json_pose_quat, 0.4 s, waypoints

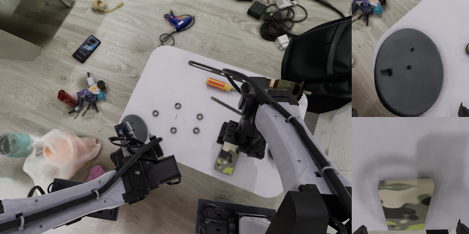R 214 -206 49, -26 5 -96, -25 -97 2, 79. L 193 95 42, 57 33 -75, 49 -87 0, 92. Camera 141 -76 667, 23 9 -97, 12 -99 -6
{"right": {"position": [0.214, -0.206, 0.049], "rotation": [0.006, -0.983, 0.124, 0.135], "gripper": 0.079}, "left": {"position": [0.193, 0.095, 0.042], "rotation": [0.091, -0.906, -0.237, -0.339], "gripper": 0.092}}

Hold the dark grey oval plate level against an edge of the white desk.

{"right": {"position": [0.215, -0.203, 0.048], "rotation": [0.010, -0.983, 0.124, 0.135], "gripper": 0.078}, "left": {"position": [0.195, 0.096, 0.043], "rotation": [0.093, -0.904, -0.236, -0.344]}}
